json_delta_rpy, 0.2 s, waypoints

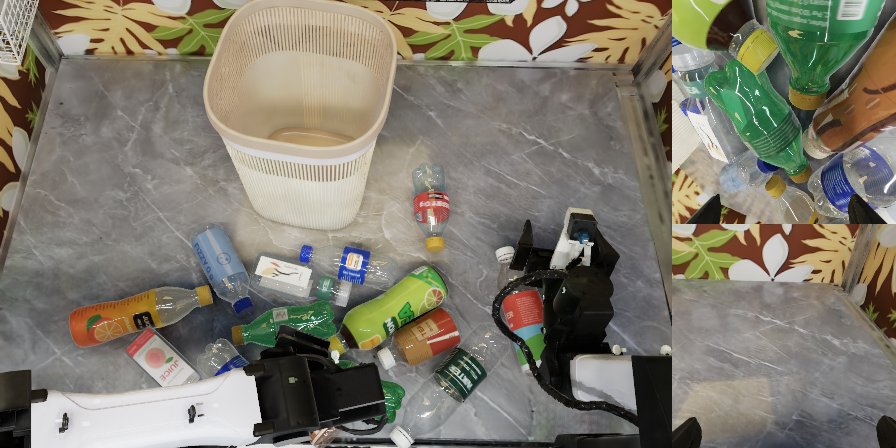R 349 -325 95, 94 -18 -27, -17 -98 9, 95. L 140 82 118, 48 10 -87, -84 34 -42, 72. Camera -20 20 912, 42 0 -91, 2 -100 1

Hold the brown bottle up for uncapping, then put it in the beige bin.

{"left": {"position": {"x": -56.7, "y": -29.2, "z": -6.0}, "rotation": {"roll": 14.2, "pitch": 16.9, "yaw": -16.3}, "grip": 0.75}}
